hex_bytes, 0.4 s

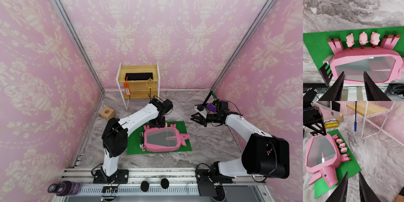R 290 643 376, -77 54 35, 43 2 90, 25. L 33 666 323, -1 100 5, 100 1 -2, 44. Camera 797, 0 77 63, 100 0 0

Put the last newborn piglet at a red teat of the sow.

done
